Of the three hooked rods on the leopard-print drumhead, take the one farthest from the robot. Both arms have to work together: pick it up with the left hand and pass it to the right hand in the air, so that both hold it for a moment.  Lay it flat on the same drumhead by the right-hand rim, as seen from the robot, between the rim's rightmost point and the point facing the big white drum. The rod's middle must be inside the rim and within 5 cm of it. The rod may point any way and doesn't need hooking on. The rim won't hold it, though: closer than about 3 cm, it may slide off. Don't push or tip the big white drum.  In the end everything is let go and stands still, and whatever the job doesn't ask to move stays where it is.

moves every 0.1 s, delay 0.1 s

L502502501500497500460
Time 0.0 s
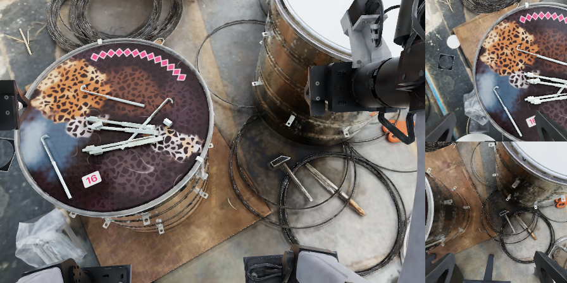C568 R553606316494588547599501510092 L417607307496588547600501506092

L504503503501495500460
L509508507501488500471
L513510510503483500491
L519513515505477501500
L520514518507472501500
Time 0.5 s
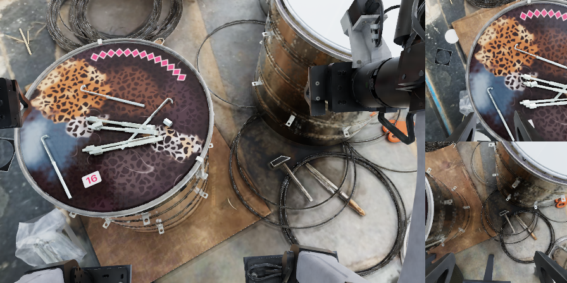C568 R553606316494588547599501510092 L423613309492590543599501516045

L521514520509470502500
L519514522509468502500
L509509518508473502500
L510513521507473501500
L513518521507472501500
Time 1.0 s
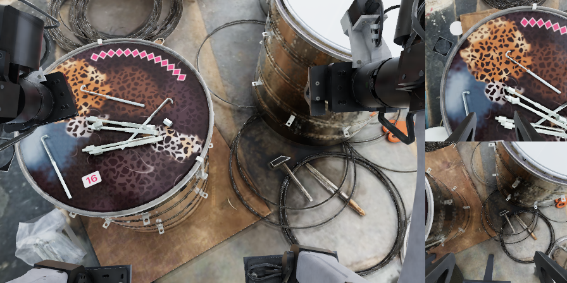C568 R553606316494588547599501510092 L434619315481588543592501539045

L512514517505478502500
L514517517505477502500
L514517517506475502500
L512512514506479502500
L513510515506480502500
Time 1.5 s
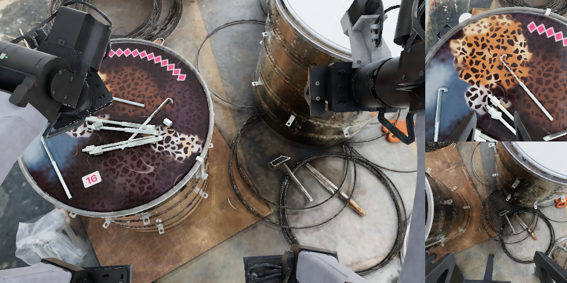C568 R553606316494588547599501510092 L443630321469587537578502562045

L510504515507480502500
L511501515507481502500
L508500510505485502500
L504499506504485503500
L502498503503486503500
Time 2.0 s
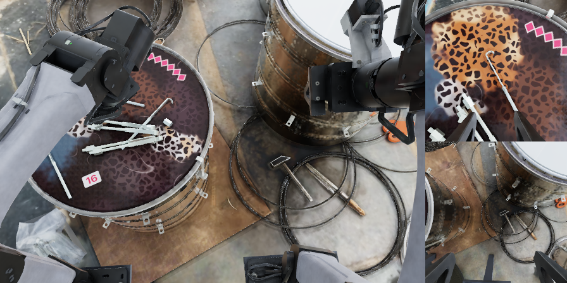C568 R553606316494588547599501510092 L448634326463586536566497575045

L502498502502487504500
L501500499501488504500
L500500498500488505500
L498498497500491505500
L498497497500487505500
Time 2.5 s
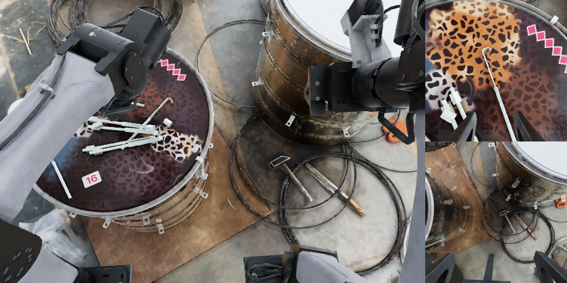C568 R553606316494588547599501510092 L451636329460585533555493583045

L498497496500482505500
L497497496500478505500
L494497492499476506500
L491496489498479506500
L490494487498483506500
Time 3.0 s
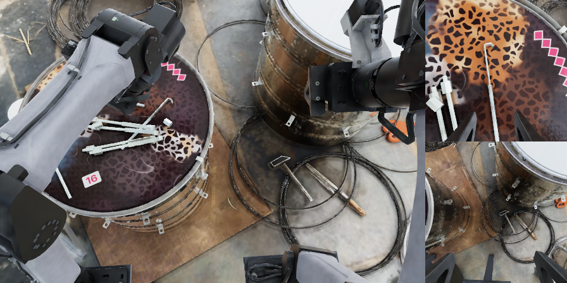C568 R553606316494588547599501510092 L453637331454585526535490593045

L490494487497490507500
L490494488497494507500
L491495490496497507500
L492495491496499507500
L493495492496500507500
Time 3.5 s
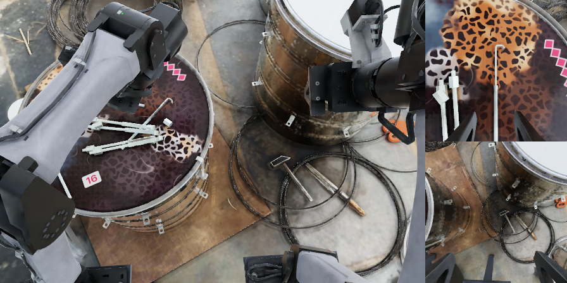C568 R553606316494588547599501510092 L453636330452585522524489596045

L493495492496500507500
L493495492496500507500
L493495492496500507500
L493495492496500507500
L493495492495500507500
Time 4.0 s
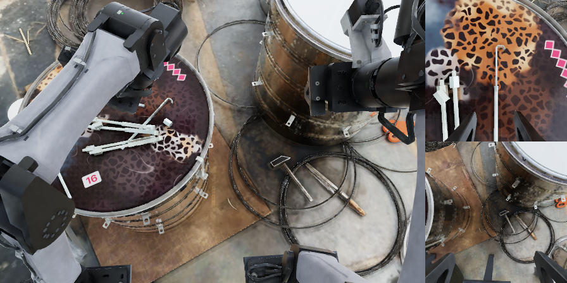C568 R553606316494588547599501510092 L452636330451584522524489597045

L494496493496501506500
L495497493496501505500
L495497493496501505500
L495497493496501505500
L495497493496501505500
L495497493496501504500
L495497493496501504500
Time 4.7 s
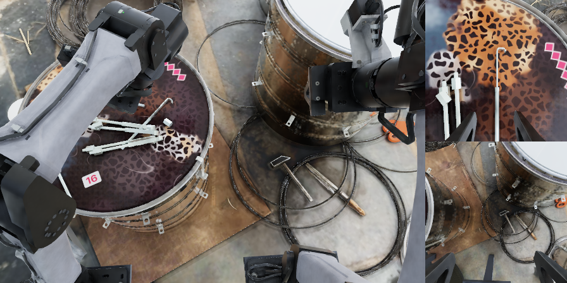C568 R553606316494588547599501510092 L452636330450584521524490597045

L496498494497500504500
L497498495497500504500
L497498495497500503500
L497498496497501503500
L497498496498500503500
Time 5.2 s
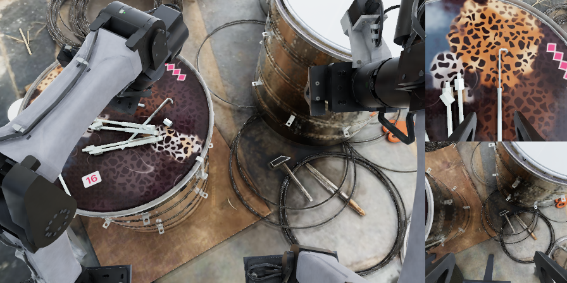C568 R553606316494588547599501510092 L452636329449583520524491597045

L497498496498500503500
L497498496498500503500
L497498496498500503500
L498501496497501503500
L498504497497500502500
L499506498497500502500
L499509499496500502500
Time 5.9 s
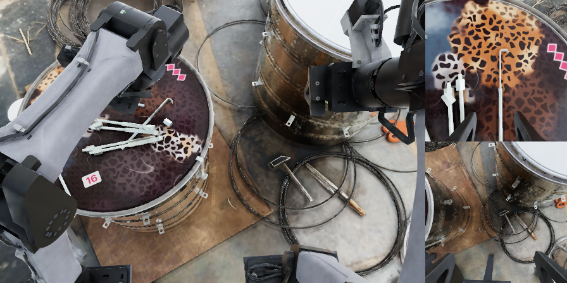C568 R553606316494588547599501510092 L452636329448583520524492597045

L500510500495500502500
L501510500495500502500
L501510500495500502500
L501508500496500502500
L501507499496500501500
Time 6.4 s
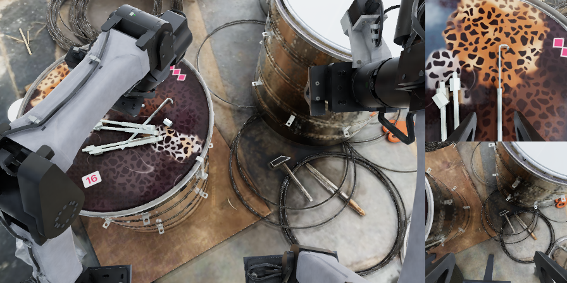C568 R553606316494588547599501510092 L452640330446583517524496597045

L501507499496500501500
L501507499496500501500
L501507499497500501500
L501508498
L501509497
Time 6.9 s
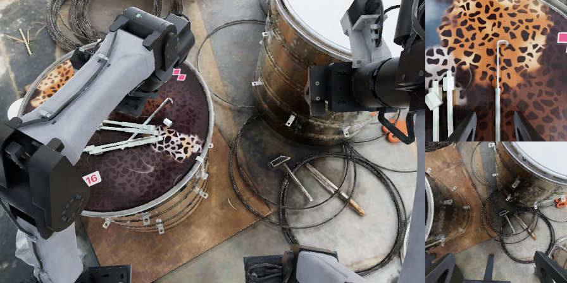C568 R553606316494588547599501510092 L452643331445582515524499597045

L501510497
L500513497
L500515498
L500515499
L501514499
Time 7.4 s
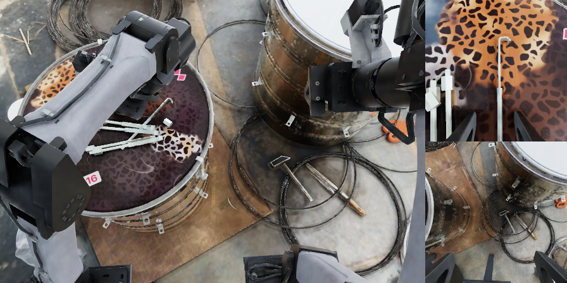C568 R553606316494588547599501510092 L452644330445582514525500597045

L501517499
L500500500500500500500
L500500500500500500500
hold
hold
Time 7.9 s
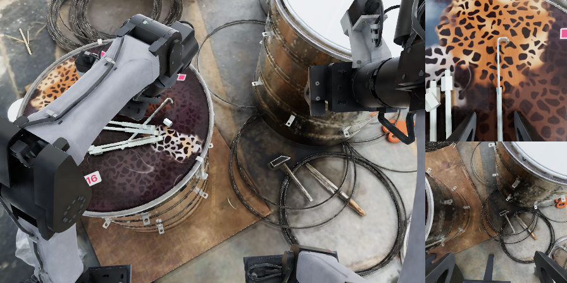C568 R553606316494588547599501510092 L453644330443580515526500596045

L500501500500499499460
L500501500500499499460
L500501500500499499478
L500501500500499499495
hold
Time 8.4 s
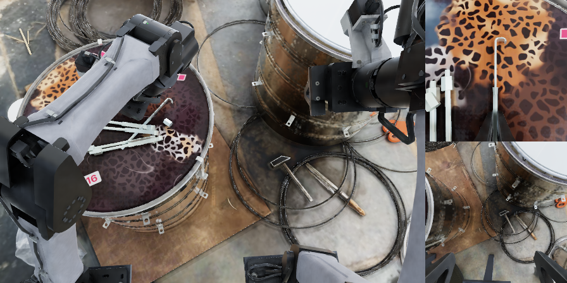C568 R553606316494588547599501510092 L453644330443580516526500597006

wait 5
R497501501499500502500 L501495500501501497496
R494501502498501505500 L501490500502502495496
R486503505495502510500 L502475500506503489496
R479504508493503516500 L503461500510505483496
R480501506493503515500 L503460501511505484496
R473500506493503517500 L503452501513506484496
R466499506493504518500 L504451502513507484496
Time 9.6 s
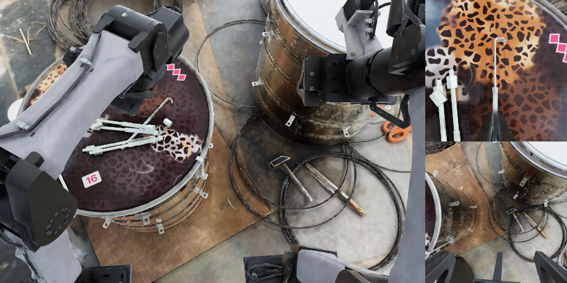C568 R549608319486589542599513507092 L453636330454586522527490596006

R465500506493503518500 L505453504512507484496
R460502508492504519500 L507447505514507483496
R457502511491505520500 L509443504515508482496
R457501512492505519500 L509446503514508484496
R456500515492505519500 L511448502514508484496
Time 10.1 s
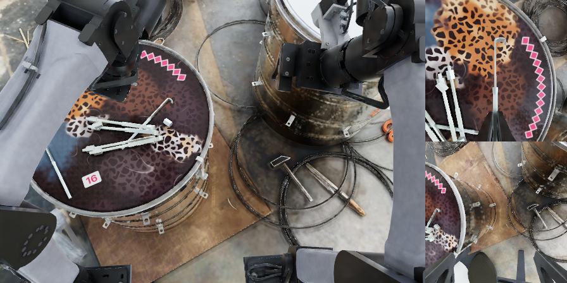C568 R537611323471589535595530502092 L455623332471590533528475593006

R455499518493506520500 L513449502514508483496
R457497520495505519500 L513454501513508484496
R455497521495506520500 L514459501514508483496
R454497522495506520500 L515464500515508483496
R455496522496505519500 L516468502516507483496
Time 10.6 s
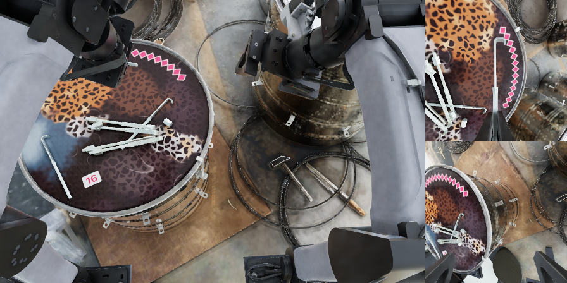C568 R521615329455585527587548491092 L460610332491589545527459587006

R454497523495505520500 L518475505517507482496
R453497524495505521500 L519481509517507481496
R455497522495505520500 L519483511518507482496
R453498522494505520500 L521480514520507481496
R452500522493504521500 L522476515522507479496
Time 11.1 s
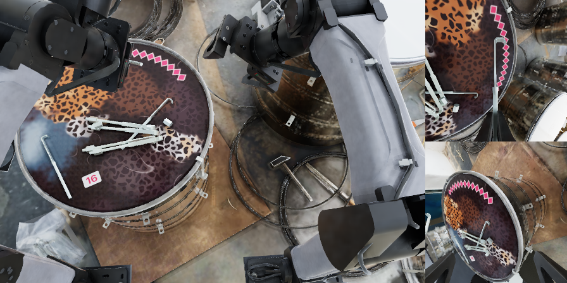C568 R508617335442578524577562483092 L464610332507585552523448582006

R455502520493504520500 L521473514522507480496
R454503521491504522500 L523471515523507477496
R452503520490504524500 L525470516525507475496
R463500516492503519500 L521470514522506479496
R464501514492503520500 L520467513524506478496
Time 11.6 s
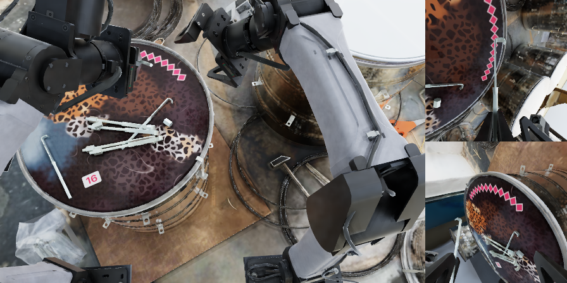C568 R493620342429566522561575473092 L469612333526575561515435574006

R465499514492504522500 L519464513526507476496
R462501513490504526500 L516465510527508473496
R461501513489503527500 L515461510529509472496
R463498512490503528500 L514460510531509471496
R466495511491503527500 L513461508531510472496
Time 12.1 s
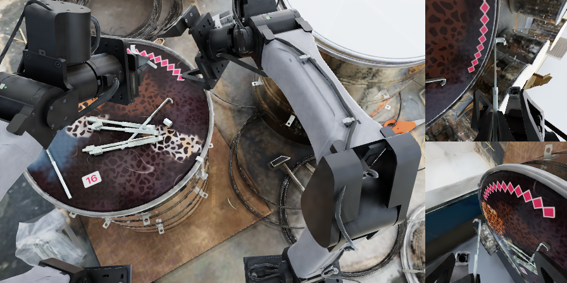C568 R483624346416551521540582459092 L472615335544558569500424565006

R469493509494502523500 L512464506527509477496
R472490509497501519500 L511463505523508482496
R477489508500499514500 L510460503520506487496
R483488505500498509500 L508462500517505491496
R488488503500498506500 L505467499514504494496
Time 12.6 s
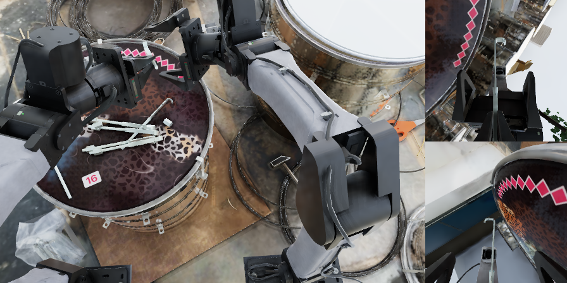C568 R474624349409534523520585451092 L475617338556541572486419556006

R491487501500498504500 L503472498512504495496
R491485501501497504500 L503475498510503496496
R491482502502497504500 L502476498510503497496
R491481502502497503500 L503477498509503497496
R491485501502497503500 L503477498510503497496
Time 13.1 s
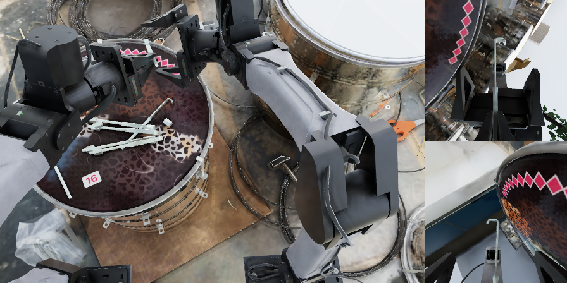C568 R473621349408532523517585450092 L475616338557539572485419556006

R492490500501497502500 L503477498510503497496
R493495499499497502500 L503477498510503498496
R494495499499497502500 L503477498510503498496
R494495499499497502500 L503477498510503498496
R494495499500497502500 L503477498510503498496
R494495499500497502500 L503477498510503498496
R494495499500497502500 L502477498510503498496
R494495499500497502500 L502478499509502498496
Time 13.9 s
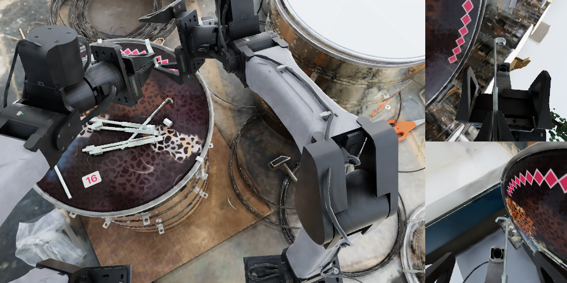C568 R473620350408531523517586451092 L475615338558538572485418556006

R494495499500497502500 L501482500508502499496
R494495499 L500488501506501499496
R496496499 L500489501505501499496
R498498500 L499489501505501500496
L499490501505500500496
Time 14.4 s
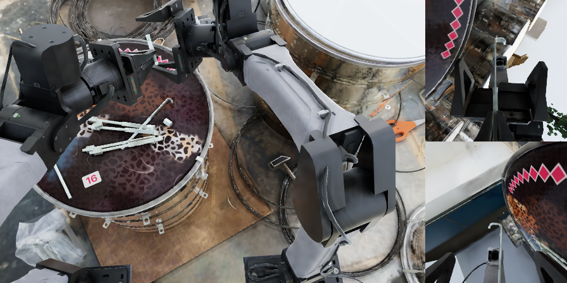C568 R471619349407530521517586451092 L476612337560535572484417554006

L499490501505500500496
L500490501505500500496
R499498501 L500490501505500500496
L500490501505500500496
L500490501505500500496
L500490501505500500496
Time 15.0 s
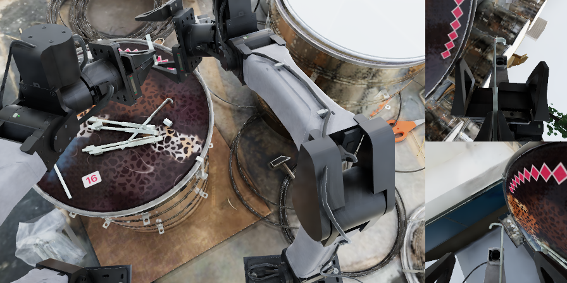C568 R471619349407530521517586451092 L476612337560535572484417553006

L500491501505500500496
L499492501504500500496
L499496501
hold
hold
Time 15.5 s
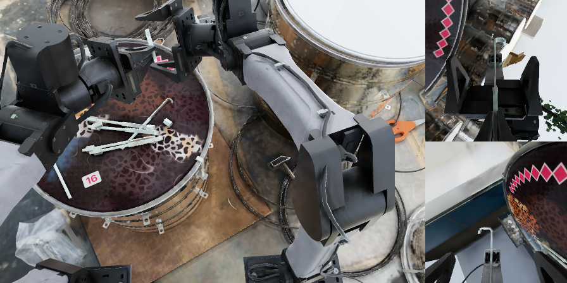C568 R471619349407530521517586451092 L476610337560532573484415550005

hold
hold
R500500500500500500460
R500500500500500500460
R500500500500500500460
R500500500500500500460
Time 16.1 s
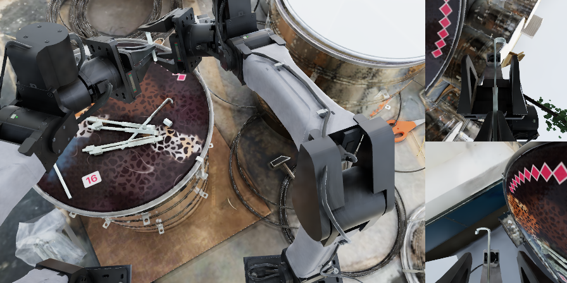C568 R471619349407530521517586451048 L476610338560532573484415550005

R501500500500500500460
R500500500500500500476
R501502499499500500493
R501503499499500499495
R501503499499500499495
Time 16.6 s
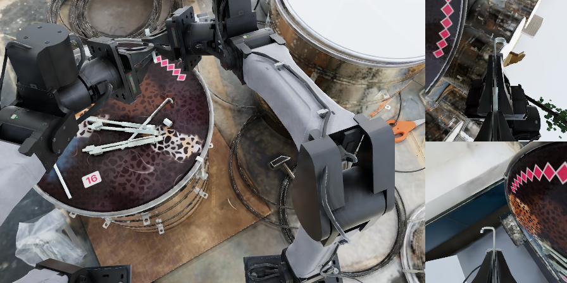C568 R471618350407529521516586452005 L476610337560532573485415550006

R501503499499500499495
R501503499
R501503499
R501502499
R501502499
R501503499 L500499500500500500540
R501503499 L500499500500500500540
R501502499 L500500500500500500526
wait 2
L500502499
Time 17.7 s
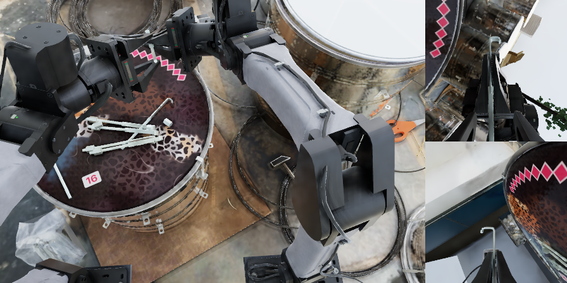C568 R471619350407530521516585451005 L476609338561531573484414549044

L497501496
R502501499 L494499492
R505500499503499498495 L486495484
R507501498504499496495 L480494476
R511500497508497490495 L477497469495502501500
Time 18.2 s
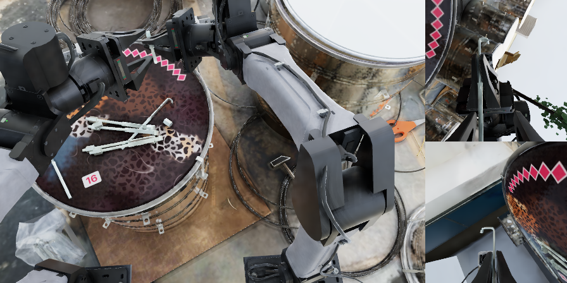C568 R471619349407531520518585451005 L472605336559528576483413545044

R514500496511496485495 L477498466494503501500
R517500497514495480495 L480504465492504501500
R521507497515496477495 L482508466491505501500
R524517496513496474495 L488512471490506501500
R526525495512496473495 L494513477491506500500
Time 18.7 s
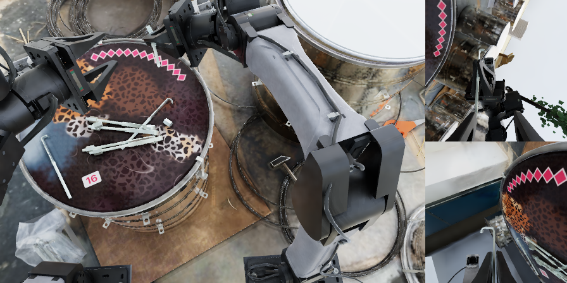C568 R473615347411542519534588467005 L460597326556525579481411541044

R527528496512496472495 L502514484491506500500
R527528496513496472495 L505513489492506500500
R527528496514495472495 L506512491493505500500
R527527497515495472495 L505510493494504500500
R526526497516495472495 L505509494494504499500
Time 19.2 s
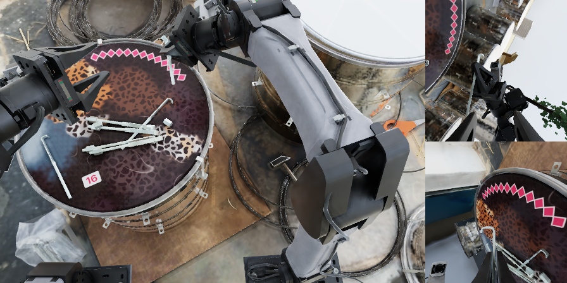C568 R481622346425563521560578483005 L458598323558528577483412545044

R524523496516494473495 L505508494495503499500
R521521495517494473495 L505508494495503499500
R521521494516494473495 L504508495495503500500
R520520494517495473495 L504508495495503500500
R519514495518495473495 L504508495495503499500
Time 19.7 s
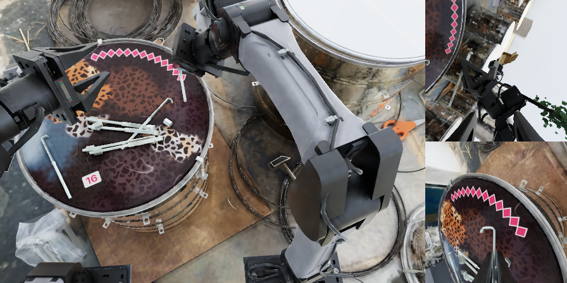C568 R485631345443578527581559501005 L458598323558528576483412545044

R518510497519495474495 L504509495495503499500
R516505501519496476495 L504509495495503499500
R515502504517497481495 L504509495494503499500
R514499507517498482495 L504509495495503499500
R513497508518498483495 L504509495495503499500
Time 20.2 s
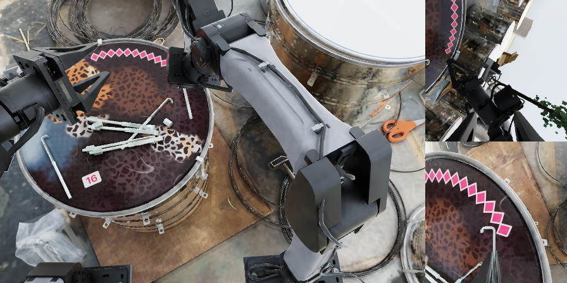C568 R486639342462587532593534516005 L458598323558528576483412545044

R512496507518498484495 L504509495495503499500
R511496506519497482495 L504509495494503499500
R512493507520497481495 L504509495494503499500
R512490508519498483495 L504508496495502500500
R512488509517499486495 L503507497496502500500
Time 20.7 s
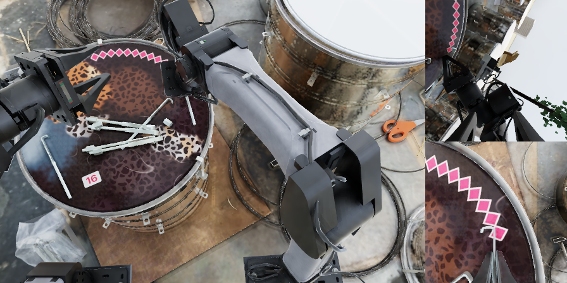C568 R486643341477588541595513527005 L459599322559529576483413546044

R513486509514501491495 L503506497496502500500
R513485508511502494495 L503506497496502500500
R512486506509503497495 L503506497496502500500
R510486505509503498495 L503506497496502500500
R509486505508503498495 L503506497496502500500
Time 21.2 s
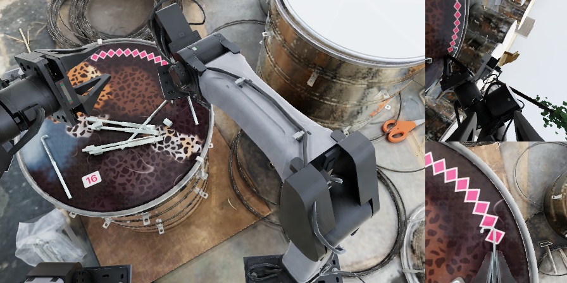C568 R487643342483587546595503530005 L459599322559529575483413547044

R510486504508503498495 L503504498497502500500
R509486504508502499495 L502503498
R509486504508502499495 L502503499
R509486504508503499495 L502502499
R509486503507503499495 L502502499
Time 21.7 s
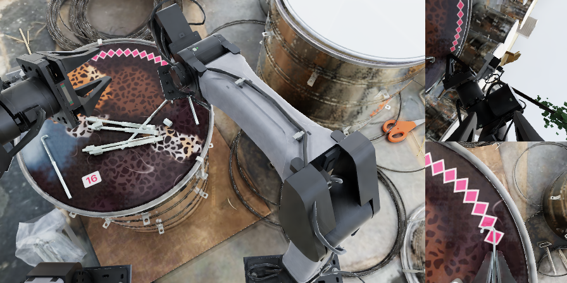C568 R487643343483587546595502530005 L459600322560530575484414548044

R509486503507503499495 L502502499
R509485503507503499495 L502502499
R509486503507503499495 L502502499
R509486503507503499495 L502502499
R509486503507503499495 L502502499
R509486503507503499495
R509486503507503499495
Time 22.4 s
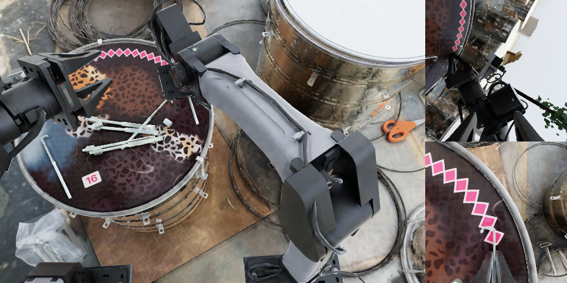C568 R488643343484587547595502530005 L459601321560531574484414549044

R507487503507502499495
R505491504505502499495
R502497503
R501502502 L500498501
R500502501 L500498501
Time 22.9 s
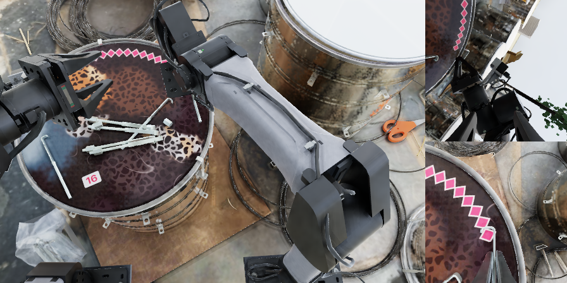C568 R489639343485584552596500528005 L459601321560531573484415549044

R500502501
R500502501
R500502501
R499505501
R499508501
R499510501
R499511500
